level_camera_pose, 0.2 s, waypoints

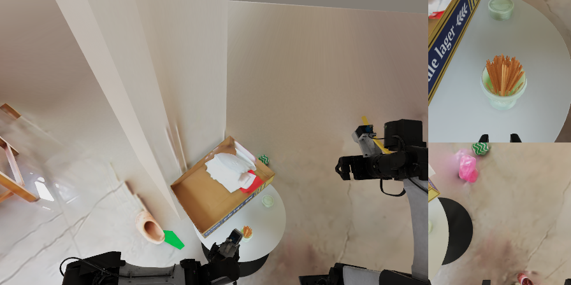R 413 573 367, 0 86 51, 100 -2 4, 95. L 47 813 207, 51 57 65, 79 1 -62, 18. Camera 894, -2 77 64, 100 3 0
R603643342500586551600498504095 L512703302551557565579501438018

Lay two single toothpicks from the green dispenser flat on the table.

L514702303559544568576499435017
